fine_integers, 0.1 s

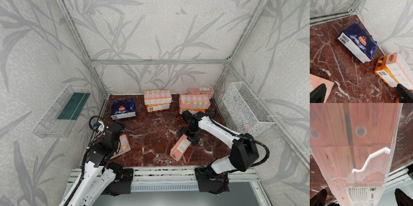R 187 -157 118, -16 14 -98, -69 -73 1, 93. L 227 300 265, 85 21 -48, 50 -59 64, 93. Camera -116 57 901, 64 0 -77, -1 -100 -1
18666,-15732,11761,-28401,11329,3077,9280,22686,30022,26450,21468,12461,14089,9280

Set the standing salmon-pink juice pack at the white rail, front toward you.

18926,-15314,10264,-28438,11281,3196,9280,22686,30037,26452,21466,12470,14092,9280
